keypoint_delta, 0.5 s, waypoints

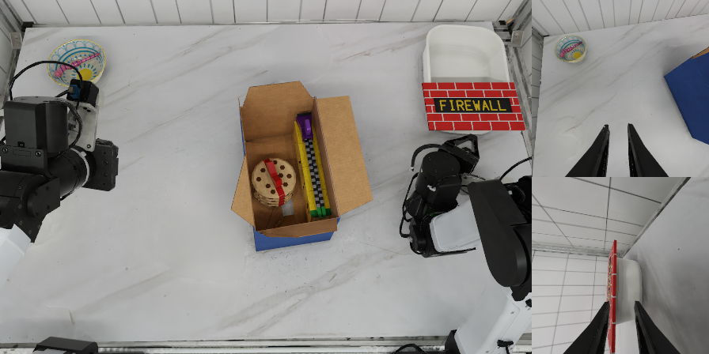R 385 779 408, 63 20 75, 0 97 -25, 34. L -254 648 330, 11 77 62, 99 -1 -16, 25. Camera 846, 0 91 40, 100 0 0

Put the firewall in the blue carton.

R517498528496490504496499506 L501499500505498500496498502
